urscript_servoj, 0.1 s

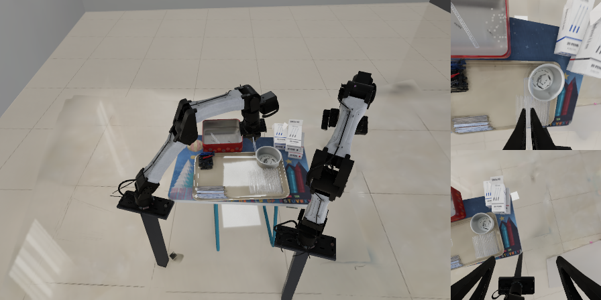R joints -13 76 97 -83 -5 -12, 275 -356 311, 49 -2 -87, 1 -100 2, 95. L joints -51 131 134 -81 -9 -70, 325 -49 156, 24 -5 -97, 32 -94 13, 9. Camera -599 -182 953, 71 19 -68, 26 -96 0
servoj([-0.2209, 1.3205, 1.6983, -1.4484, -0.0891, -0.2099]) # right
rq_move(0) # right
servoj([-0.8919, 2.2880, 2.3355, -1.4203, -0.1519, -1.2266]) # left
rq_move(232) # left

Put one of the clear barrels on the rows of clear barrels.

servoj([-0.9604, 2.3074, 2.3550, -1.4299, -0.1863, -1.3127]) # left
rq_move(255) # left
